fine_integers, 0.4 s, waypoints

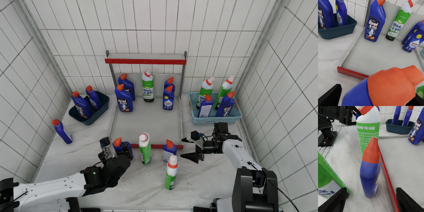R 256 -166 162, 15 92 -35, 99 -15 0, 74. L 259 138 168, 94 7 -35, 17 -95 27, 83. Camera -116 -57 900, 65 1 -76, 1 -100 0
25627,-16647,16158,-16019,-13764,-11115,7435,25887,13787,16752,24415,4425,17166,8301

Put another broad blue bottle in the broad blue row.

25615,-16647,16158,-16031,-13772,-11109,7526,25912,13756,16800,24357,4449,17177,7664
